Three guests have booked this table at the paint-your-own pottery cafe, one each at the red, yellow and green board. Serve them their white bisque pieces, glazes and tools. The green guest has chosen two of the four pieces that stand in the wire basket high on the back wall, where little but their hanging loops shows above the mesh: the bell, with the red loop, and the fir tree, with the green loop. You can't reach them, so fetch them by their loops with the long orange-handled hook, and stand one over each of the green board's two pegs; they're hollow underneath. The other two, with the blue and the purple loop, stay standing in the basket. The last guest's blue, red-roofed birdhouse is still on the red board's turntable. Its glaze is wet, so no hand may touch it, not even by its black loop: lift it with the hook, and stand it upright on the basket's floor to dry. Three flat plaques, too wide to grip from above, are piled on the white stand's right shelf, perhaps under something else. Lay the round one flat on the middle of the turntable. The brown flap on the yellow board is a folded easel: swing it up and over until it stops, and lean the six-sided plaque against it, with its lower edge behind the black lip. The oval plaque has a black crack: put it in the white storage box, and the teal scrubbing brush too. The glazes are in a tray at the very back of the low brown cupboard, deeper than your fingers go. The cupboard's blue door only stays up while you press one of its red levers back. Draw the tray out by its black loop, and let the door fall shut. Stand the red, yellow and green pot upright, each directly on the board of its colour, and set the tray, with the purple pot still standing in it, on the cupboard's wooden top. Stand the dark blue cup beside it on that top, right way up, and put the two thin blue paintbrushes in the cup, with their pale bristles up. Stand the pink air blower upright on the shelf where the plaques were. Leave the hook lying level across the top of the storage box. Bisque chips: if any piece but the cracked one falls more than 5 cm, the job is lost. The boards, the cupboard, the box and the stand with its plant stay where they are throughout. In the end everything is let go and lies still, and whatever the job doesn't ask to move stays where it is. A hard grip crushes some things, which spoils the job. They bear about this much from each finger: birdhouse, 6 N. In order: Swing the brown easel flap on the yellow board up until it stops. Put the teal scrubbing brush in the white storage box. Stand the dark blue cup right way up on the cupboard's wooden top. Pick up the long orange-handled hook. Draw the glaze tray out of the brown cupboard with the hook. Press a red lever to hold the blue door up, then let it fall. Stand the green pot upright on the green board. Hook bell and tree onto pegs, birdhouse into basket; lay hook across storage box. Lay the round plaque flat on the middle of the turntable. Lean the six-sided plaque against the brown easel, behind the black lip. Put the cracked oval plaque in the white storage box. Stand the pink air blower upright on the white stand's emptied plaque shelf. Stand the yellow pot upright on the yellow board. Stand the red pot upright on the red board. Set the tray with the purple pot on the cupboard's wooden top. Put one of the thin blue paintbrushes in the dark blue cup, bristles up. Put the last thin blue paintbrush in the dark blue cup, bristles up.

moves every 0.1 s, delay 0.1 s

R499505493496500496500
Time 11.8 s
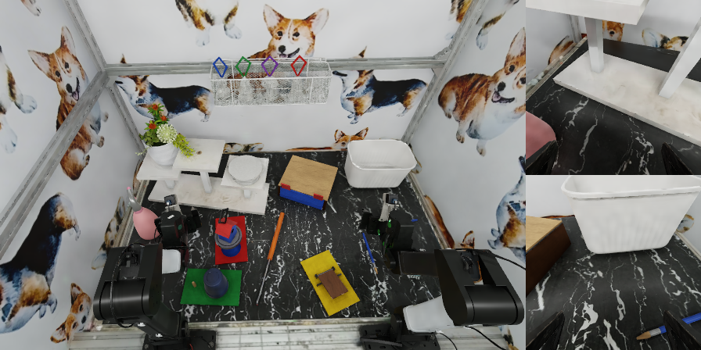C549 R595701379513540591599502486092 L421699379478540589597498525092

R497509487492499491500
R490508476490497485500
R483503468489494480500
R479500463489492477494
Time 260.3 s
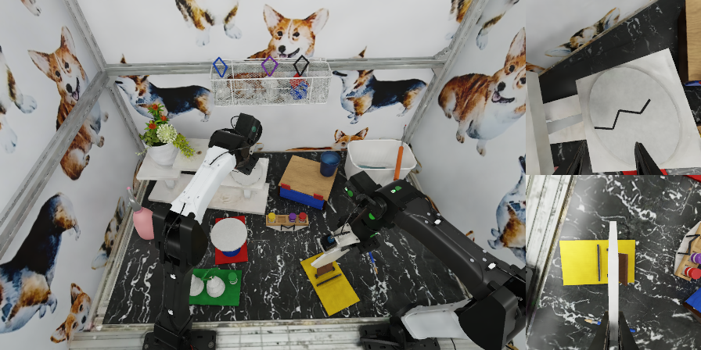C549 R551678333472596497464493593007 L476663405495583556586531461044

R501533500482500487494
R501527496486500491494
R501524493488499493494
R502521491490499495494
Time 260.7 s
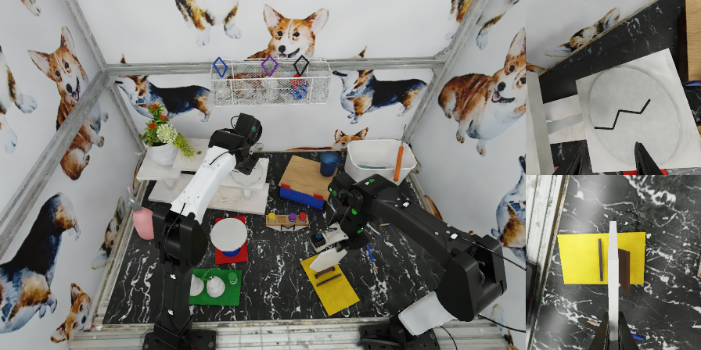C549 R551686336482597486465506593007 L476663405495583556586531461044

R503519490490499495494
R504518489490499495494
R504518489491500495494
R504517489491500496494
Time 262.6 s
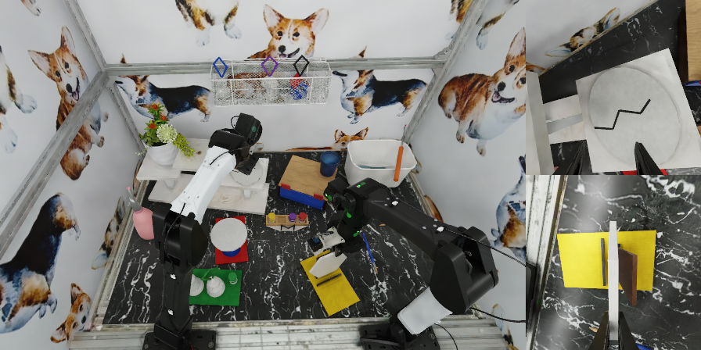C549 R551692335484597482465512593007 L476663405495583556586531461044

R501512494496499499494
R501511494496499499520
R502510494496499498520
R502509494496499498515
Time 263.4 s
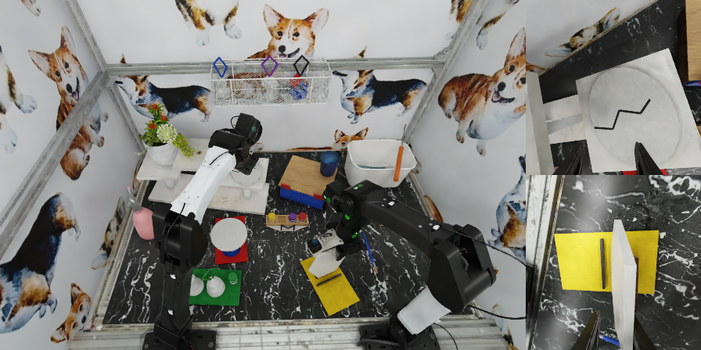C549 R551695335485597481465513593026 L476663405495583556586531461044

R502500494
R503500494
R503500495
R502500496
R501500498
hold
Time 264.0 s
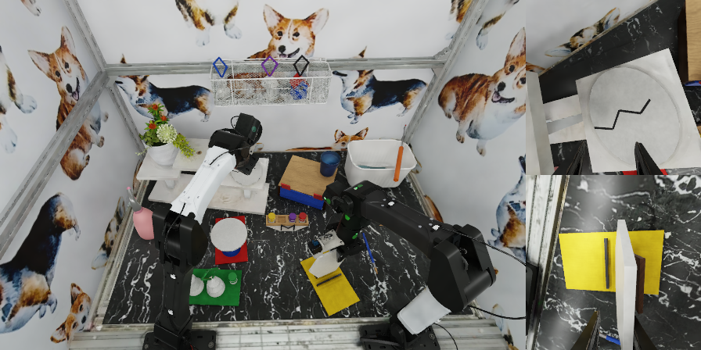C549 R551695334486597479465515592026 L476663405495583556586531461044

hold
hold
hold
R500501500500500501474
R500501500500500501474
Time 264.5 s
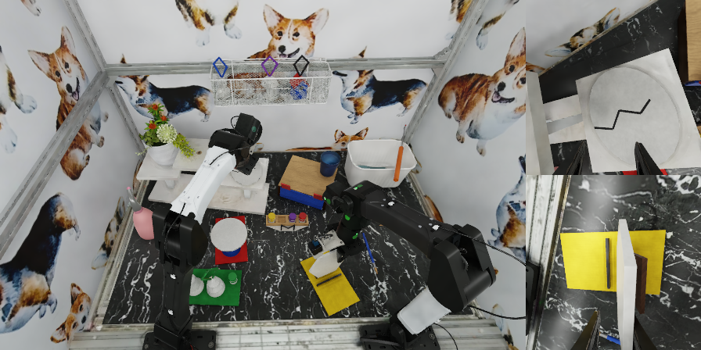C549 R552695334486597478465516592017 L476663405495583556586531461044

R499500500500500501491
R499499502501501501494
R498499502501501501494
R498499502501501501494
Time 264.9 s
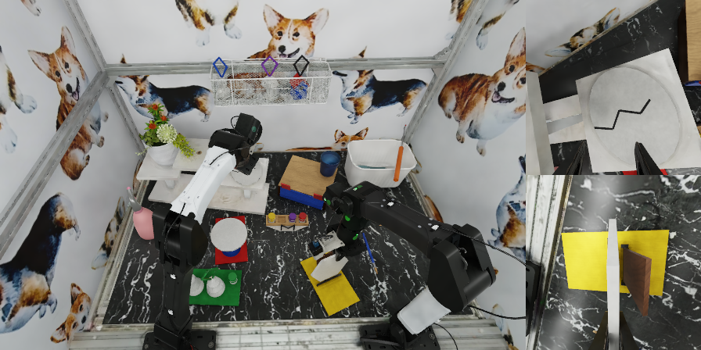C549 R552695333487597478464516592007 L476663405495583556586531461044

R499497501
R499495500
R499495500
R499495500
R499495500
R499495500
R499495500
R499495500
R500495500
R500496501
R499497501
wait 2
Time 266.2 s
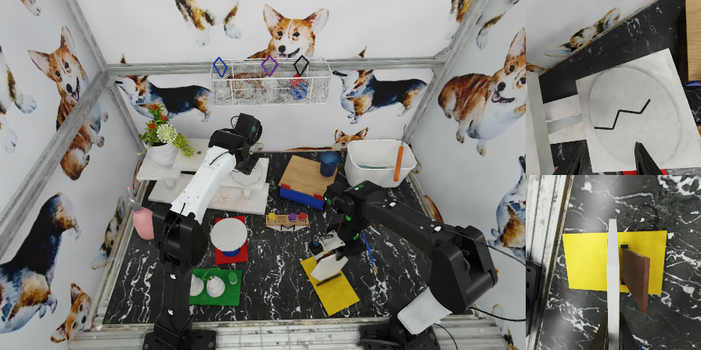C549 R552694333486597478465515592007 L476663405495583556586531461044

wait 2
R500503501
R499506502
R499509502
R499511502
R500514501
R501516500
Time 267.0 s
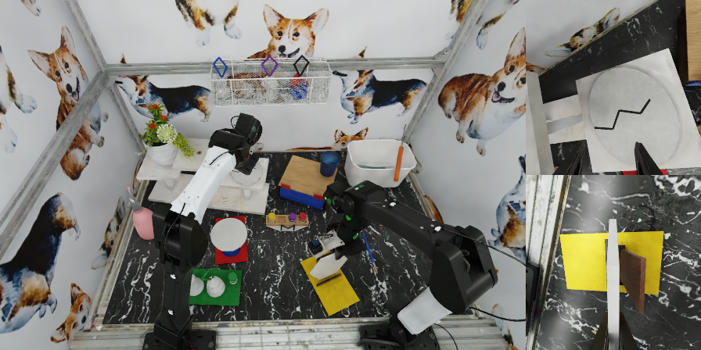C549 R551694334485597480465514593007 L476663405495583556586531461044

R502516498
R501515498498500499494
R501513498
R501511499
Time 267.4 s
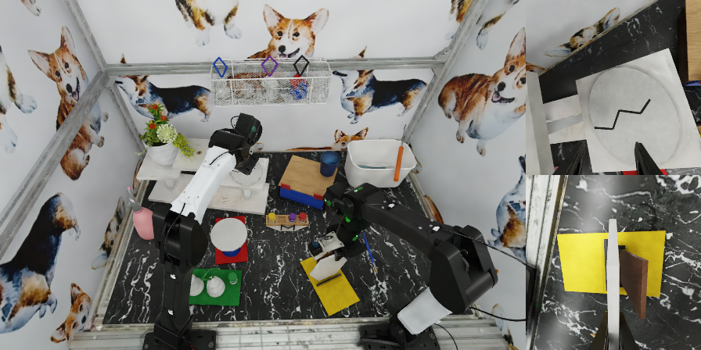C549 R551696334485597480465514593007 L476663405495583556586531461044

R501510499
R502510498
R501508498498500499519
R501506499498500499519
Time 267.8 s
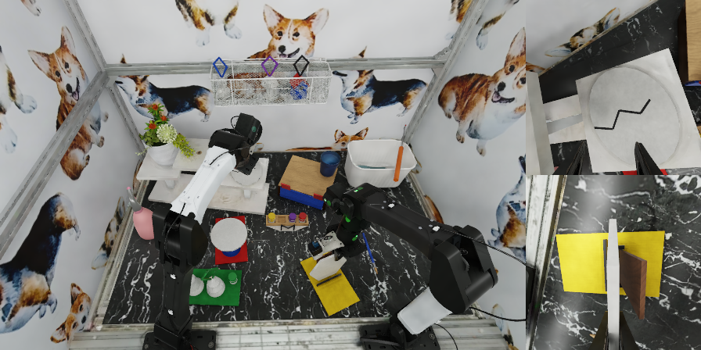C549 R551696334485597480465514593009 L476663405495583556586531461044

R501505499499500499515
R501505499
R502505499
R502505499
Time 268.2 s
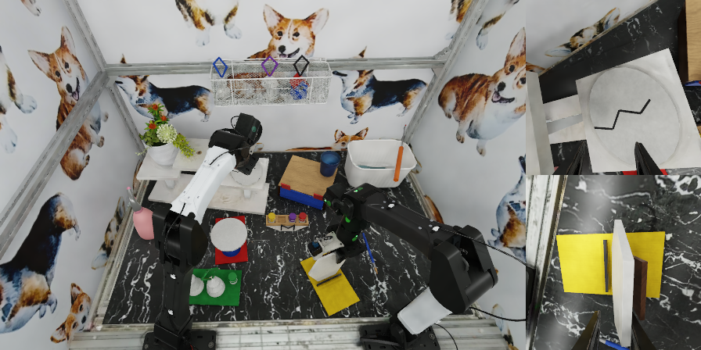C549 R551697334485597480465514593025 L476663405495583556586531461044

R502505499
R502505499
R502505499
R501505500
R501504500
R501503501
R501502500
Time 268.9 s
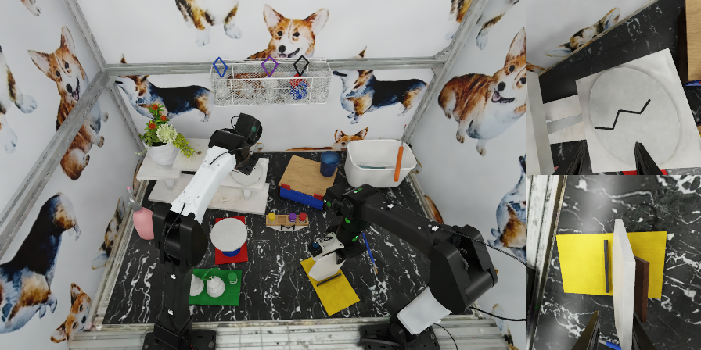C549 R551697333485597479465514593025 L476663405495583556586531461044

hold
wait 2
R503497500499499499500 L500497503503496498500
R506493500498499498500 L500494506507492495500
R506487503 L500495505509487493500
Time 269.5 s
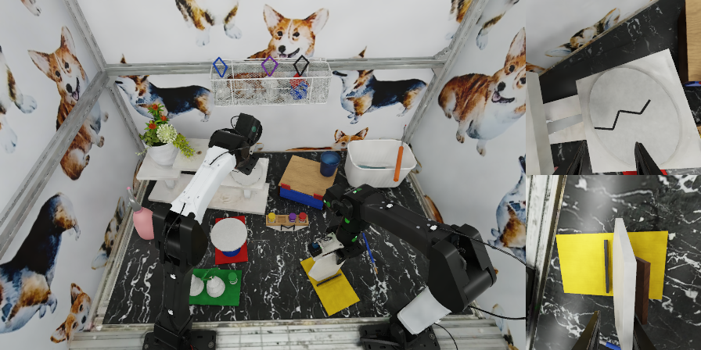C549 R551698333486597478465516592025 L476663406495582557587531462044

R504481507501499500500 L500497502510484491500
R502476511504499502500 L499493500512483489500
R501474511505499502500 L500487500514483488500
R500477509505499502500 L499484501516482487500
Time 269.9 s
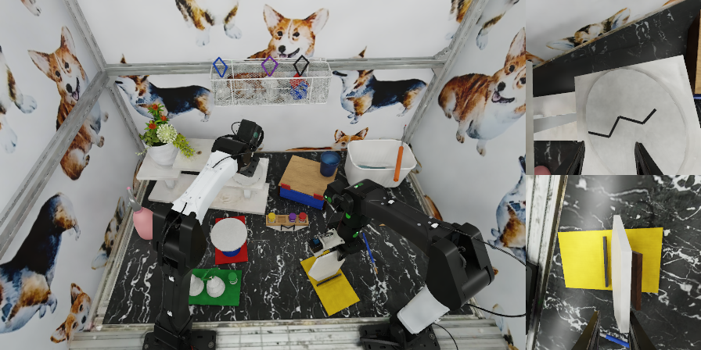C549 R552694336485597479466515593025 L476668406492579560593527477044

R499481508505499502500 L497485502516481487500
R501486504503499502500 L497488502516481487500
R501489502503499501500 L496490502515481487500
R501489502503499501500 L495490502515481487500
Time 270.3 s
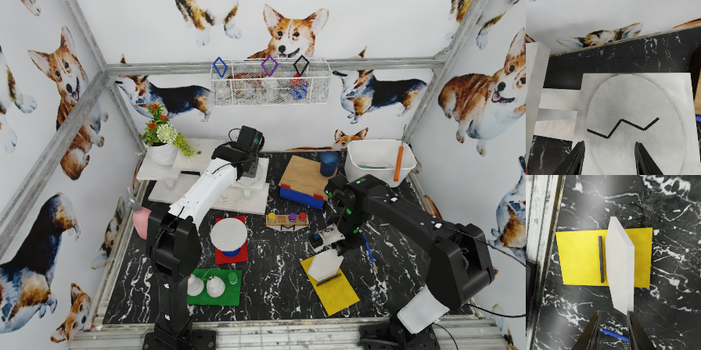C549 R552691337485597481466513593025 L475668406489573567598519495044

R500490503503499501500 L495490501516481487500
R500489503503499502500 L494490501516481487500
R500490503503499502500 L494490500516482487500
R500491502503499501500 L493489501516482487500
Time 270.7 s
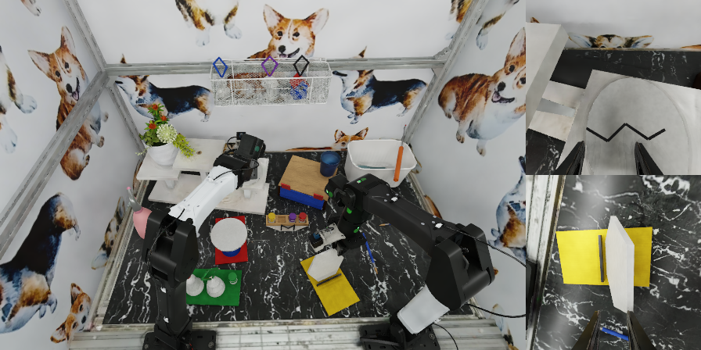C549 R552691337485597481466512593025 L474670405486568572599510510044

R501493501 L491490501516482487500
R501495500 L488492501515483488500
R500498500 L486495500514483489500
L486497500512486491500
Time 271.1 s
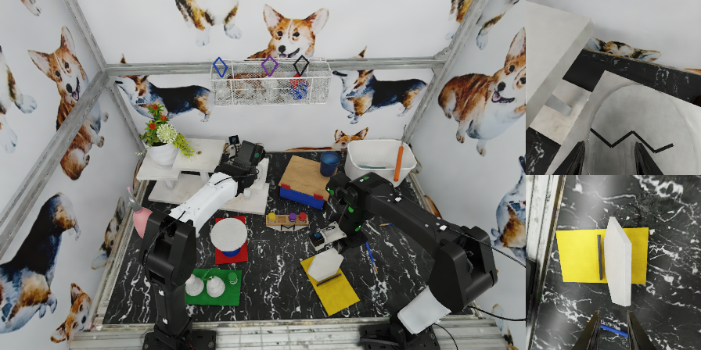C549 R552689338484597483465510593025 L472672406481562576597498526044

L487497501510489493500
L490501501508493495500
L494503500506495497500
L495505500504496498500
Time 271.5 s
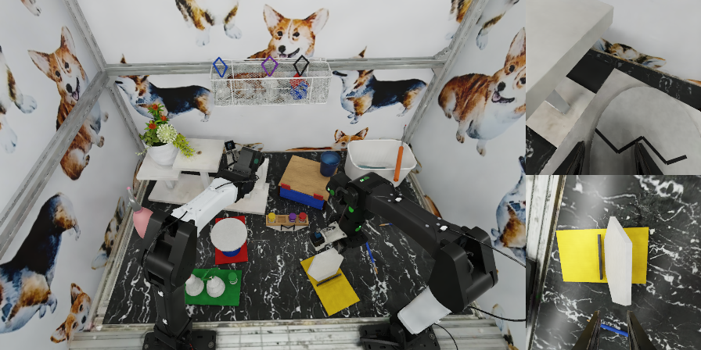C549 R552689338484597483465510593025 L471676406478559578594491533044

L495508499502497499500
R498497505503499503500 L496510498
R496494509506498505500 L495512497
R491486517513498509500 L495512495499498501500
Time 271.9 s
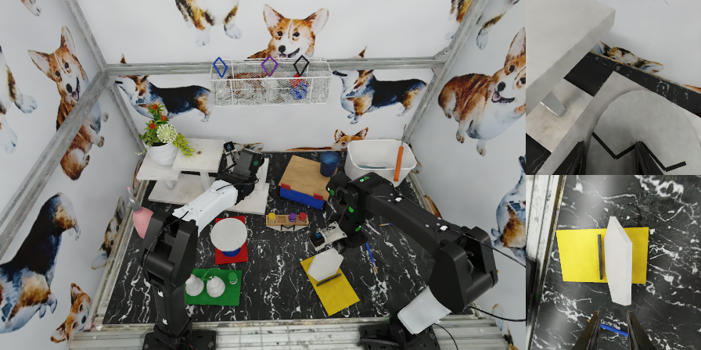C549 R552688338484597484464510593025 L471676407479556580594488533044

R487480524519498513500 L495513494498497502500
R482479530523498515500 L499512494497498503500
R480481534524497516500 L503511494496498503500
R477487537524497516500 L507511495496497503500
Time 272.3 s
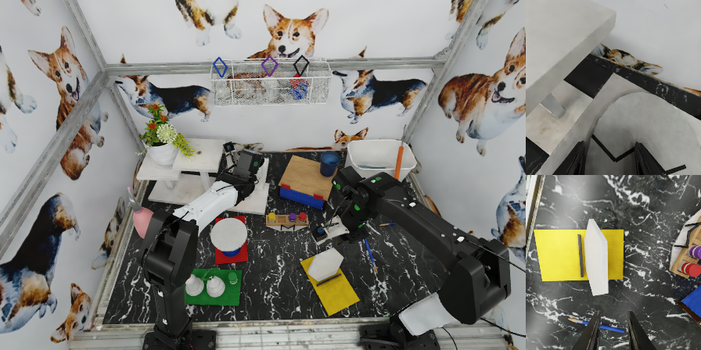C549 R549682344474597502463489592025 L471676407478555581593487534044

R475492538524497516500 L512511497496498502500
R473494539524497516500 L515511498496498502500
R470492542526496516500 L516511498496499502500
R468490544527496517500 L517511498496499502500
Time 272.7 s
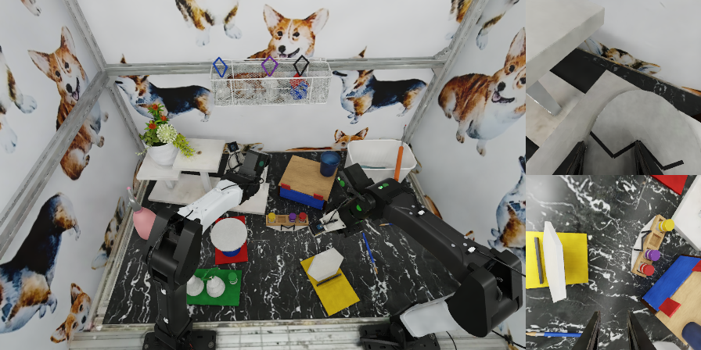C549 R544680353463590521463464586025 L474676407477555580593488535044

R467488544528495518500 L517511498496499502500
R466489544528495518500 L517511498496499501500
R465488544528495518500 L516511498496499501500
R464486544529495518500 L512511499497499501500
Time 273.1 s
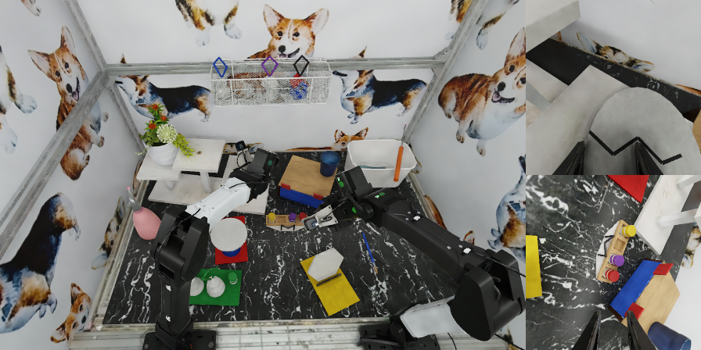C549 R538680364451578539467442574025 L480676408477556580593488535044

R463485543529495518500 L508510500497499501500
R463486542529494518500 L505510498497499502500
R464487540529494518500 L504510496497499503500
R466485538530495518500 L501505494497499503500
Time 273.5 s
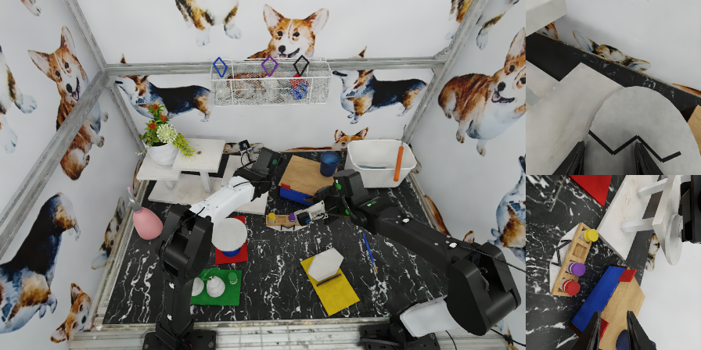C549 R530679375441560554474422557025 L483676409478556580593487535044

R467482536530495518500 L498500493496500503500
R468480534531495518500 L494493493496500502500
R469479533531496518500 L491486493496500502500
R471480530530496517500 L492483494496503503500
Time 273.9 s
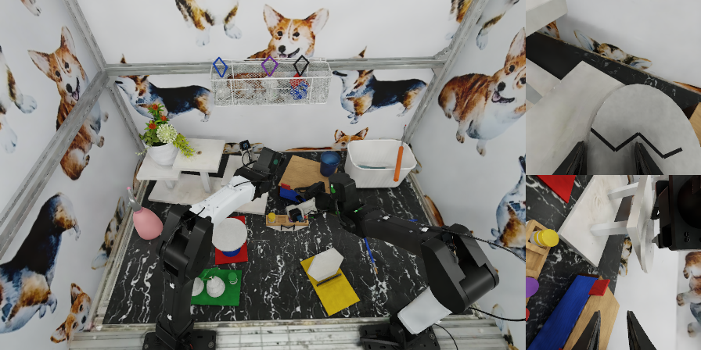C549 R523680386433538564483409537025 L483676408477557579593490535044

R472481527529496517500 L494479495496507504500
R477482522526497515500 L494480494493511506500
R480483518524497514500 L493480494492515509500
R482479515522497512500 L493481493490518511500
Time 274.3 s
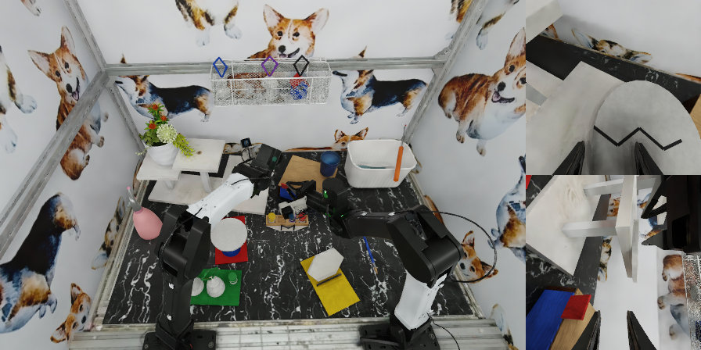C549 R516683395429517568493402518025 L482674407480561576596497527044

R484478513520498512500 L492482491488521512500
R487479508516498509500 L492484491487522513500
R489484504512498507500 L492485491486523514500
R491486502509498506500 L493487489486523514500
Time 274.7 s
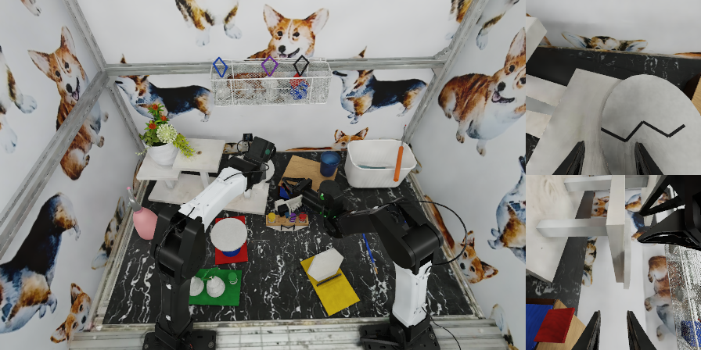C549 R513681399428505569499400506025 L480671407487569571599511508044

R493489500507498505500 L494489489485524514500
R494493499506498504500 L493492488484524515500
R494495498505498504500 L492495489484523515500
R494496498504499503500 L493500490484521514500
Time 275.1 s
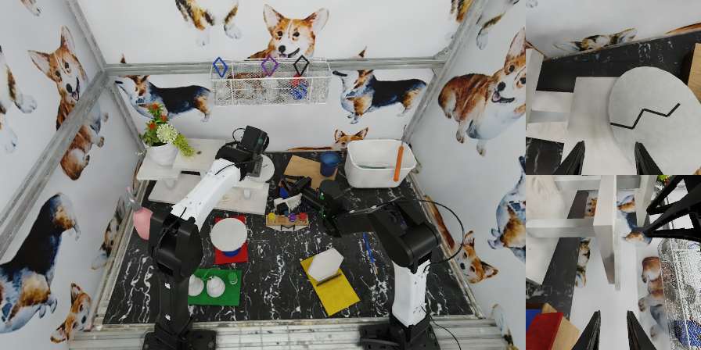C549 R513679400427502569500400503025 L478664405493574567596522485044

R495496498504499503500 L493507491484519514500
R496495499504499503500 L495512492486514510500
R498494500503500503500 L495510493488511509500
R499495500502500502500 L495507495490510507500
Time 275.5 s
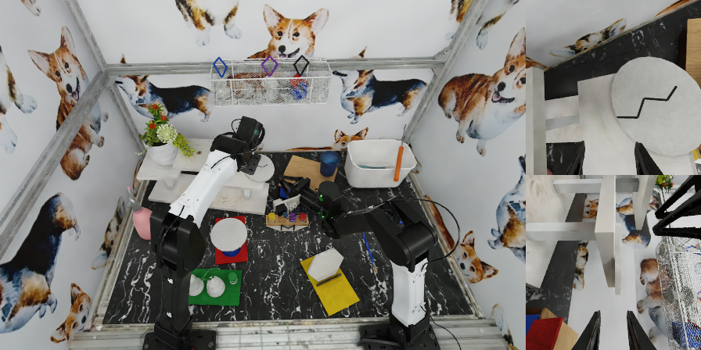C549 R512679399427500568502400501025 L478663405495579561591529470044

R500496500 L495504499493507505500
R500498500 L495503500496505503500
L496505499496503502500
L497506499497502502500
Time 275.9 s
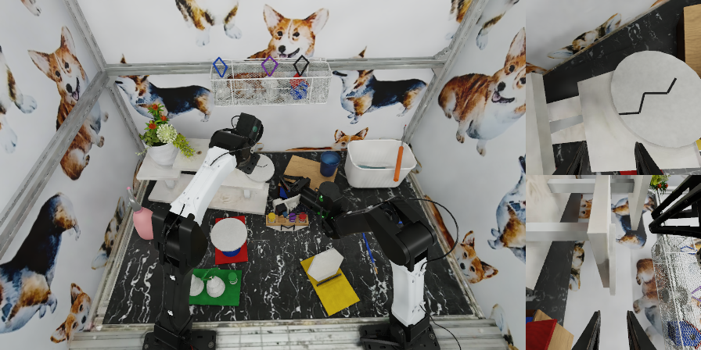C549 R511678399426497568503400499025 L477662405496581558587531463044

L498506499497501501500
L498506500
L498506500
L498506500
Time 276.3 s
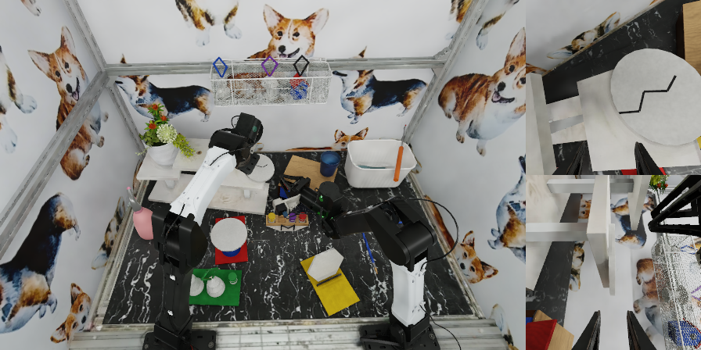C549 R511678399426497568503400499025 L477662405496582557587532461044

L498505500
L498504500
hold
hold
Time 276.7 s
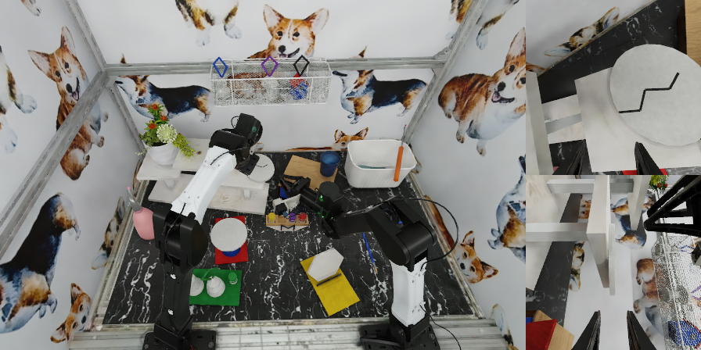C549 R511678399426497568503400499025 L476663405495583556586531461044

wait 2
R496503505499501499500
R493505510498502499500
R487505515
R484508517
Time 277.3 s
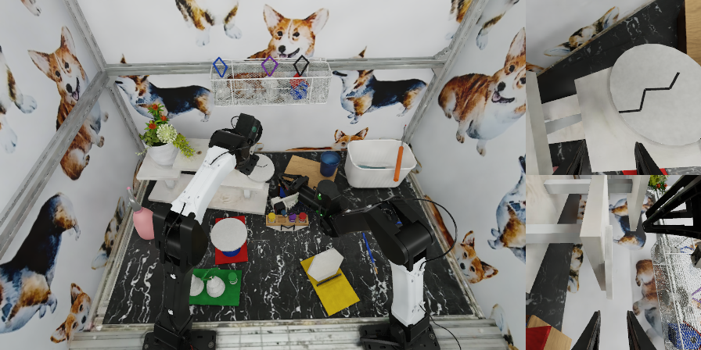C549 R509677401426497567503400499025 L476663405496583556586531460044

R485509517498501499500
R486507515
R489506512
R491505510499500499500
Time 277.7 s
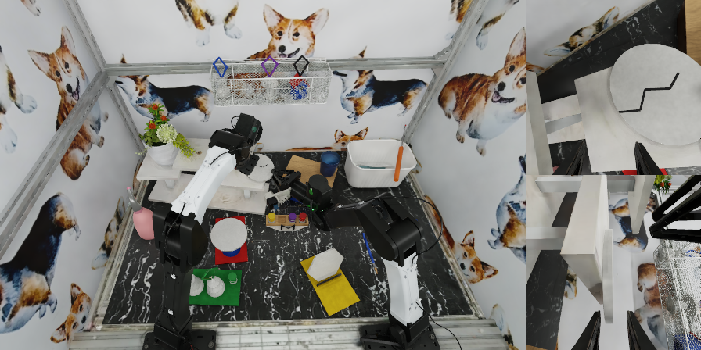C549 R504677406426497567503400499025 L476663405496583556586531460044

R495505507
R496506506
R497506505
R497505504
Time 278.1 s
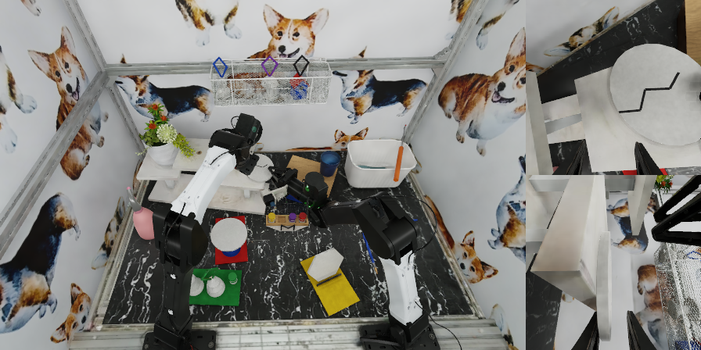C549 R501676408426497567504400499025 L476663405496583556586531460044

R499505502
R500506501
R500507501
R500506501
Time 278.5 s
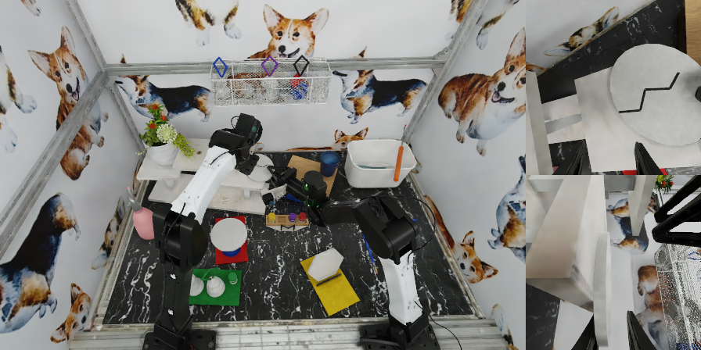C549 R501676408426497567503400500025 L476663405496583556586531460044

R500506501
R500505501
R500504501
R500502500500500500475
R500500500501500500475
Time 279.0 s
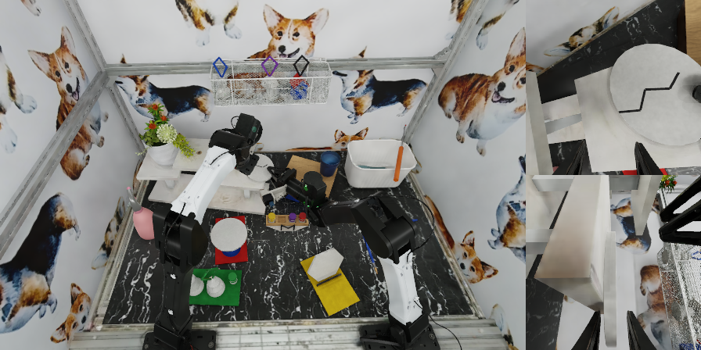C549 R501678409426498567503400501009 L476663405496583556586531460044

R500499500501500500492
R500499500501500500494
R500499500501500500494
R500499500501500500494
R500495500
R500491500
R500489500
R500488500
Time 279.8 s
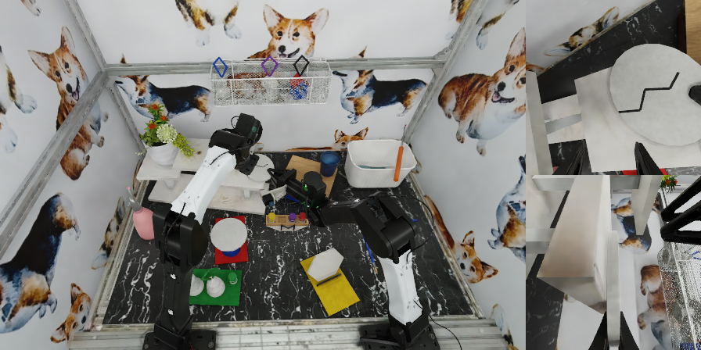C549 R501678409426498567503400500007 L476663405496583556586531460044

R500488499
R500488499
R500488499
R500488499
R500488499
R500488499
R500489499
R500489499
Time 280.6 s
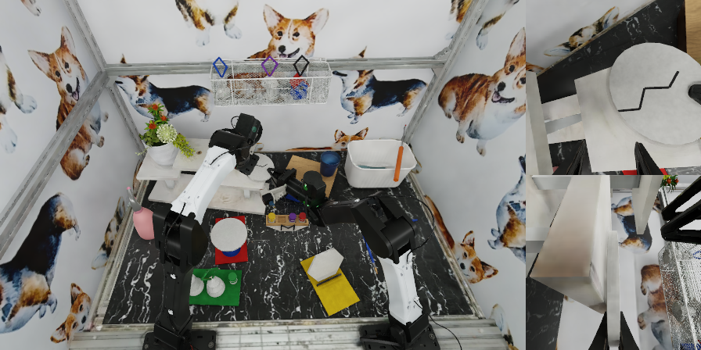C549 R501678409426499568502400501007 L476663405496583556586531460044

R500490499
R500490499
R501491499
R501491499502500502494
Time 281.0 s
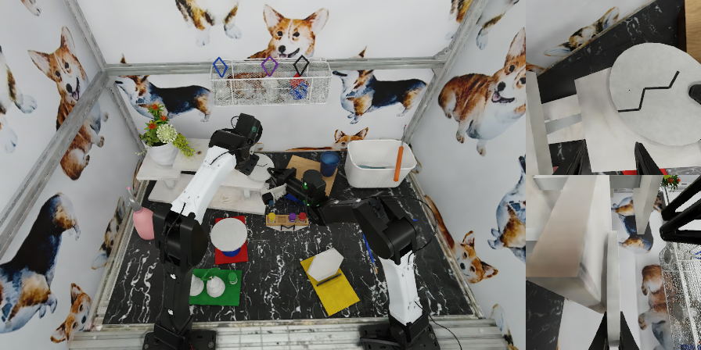C549 R501677409426501568501400502007 L476663405496583556586531460044

R501492499503500502494
R501493500502500502494
R501494500
R501495500
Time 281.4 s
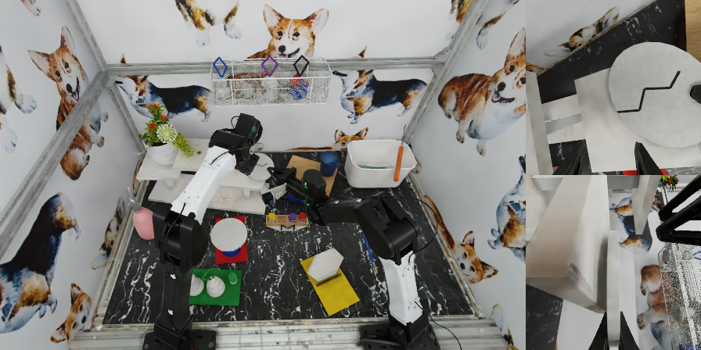C549 R501677409426500568502400502007 L476663405496583556586531461044

R501495500
R501496500
hold
hold
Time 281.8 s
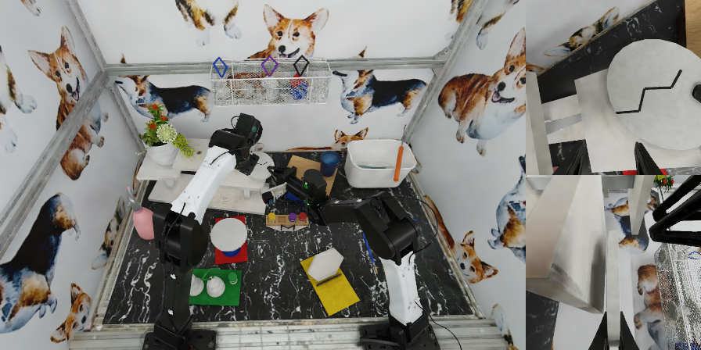C549 R501675409426498567503400500007 L476663405496583556586531461044

R500502500
R500503500
R500503500
R500503500
R500503500
R500502500
R500502500
R510508502495502497494
R520513504490503495494
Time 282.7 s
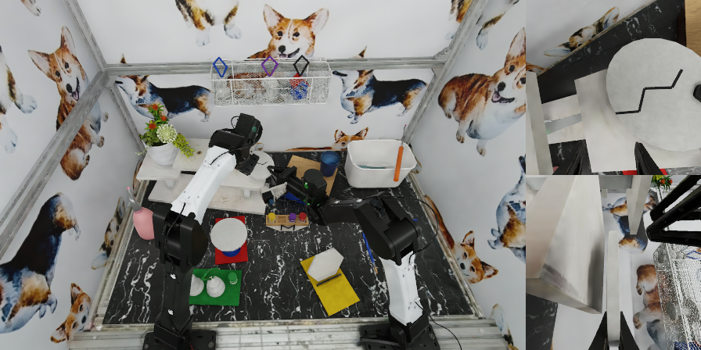C549 R501675409426498567503400500007 L476663405496583556586531461044

R533509504486505494494
R543503504484507493494
R542501504484507494494
R540500502484506494494 L502497496501499499500
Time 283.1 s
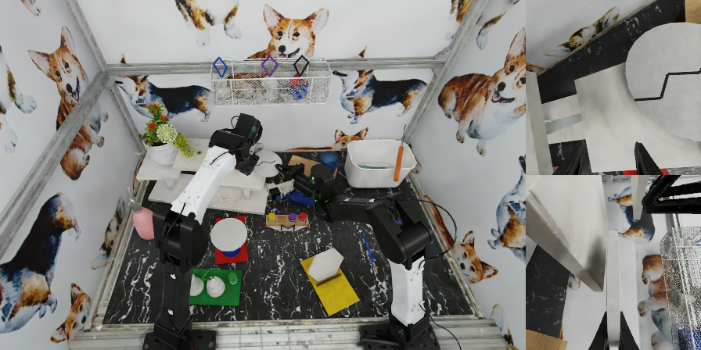C549 R510672410430506571500400508007 L476663405496583556586531461044

R539505500483506493494 L503495493503499497500
R542509498482506492494 L505493489504499495500
R532512498485504494494 L504489489504499495500
R533512497485504494494 L502482480506498493500
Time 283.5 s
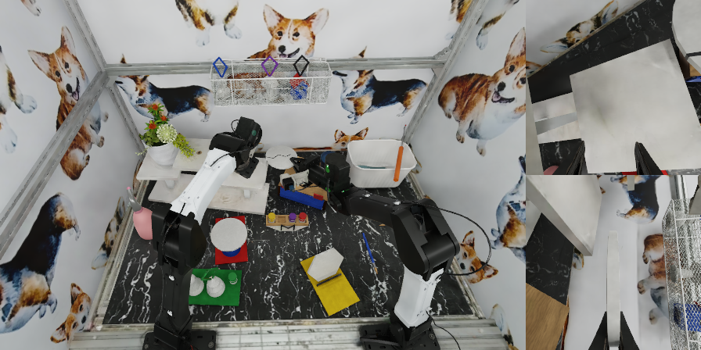C549 R524666411437516576497402519007 L476666403495583555587531461044

R534511496484504493494 L501482470506499492500
R540507495483505493494 L499485458505499491500
R531502497487504494494 L503484470505500492500
R532499497488504494494 L497486474506500492514
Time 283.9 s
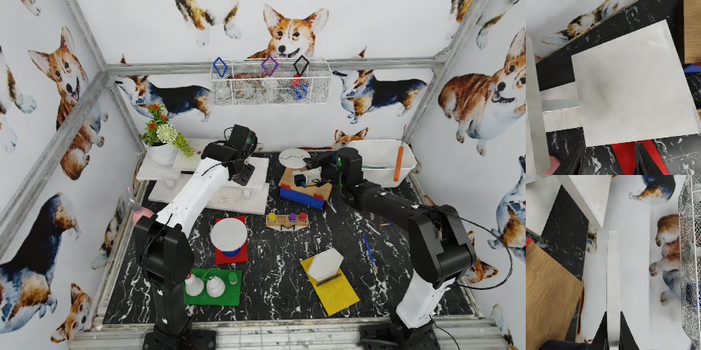C549 R534667410442528577495405531007 L473664394497582557588528463044

R533500495487504494494 L489492475506499492514
R539502493486505493494 L479500466504499492508
R533502494488504494494 L483494474505499492500
R534501494488504494494 L479491481507499492510
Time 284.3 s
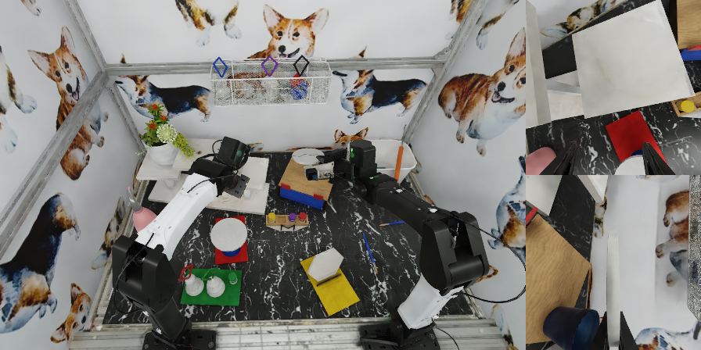C549 R545664410449537578494408540007 L469665384501581558590525464058

R535503492486504494494 L477494484507500492510
R541502491485505493494 L470502479505500493505
R533502491487503494494 L478499484505501494500
R534504490486504494494 L479497486506502494510
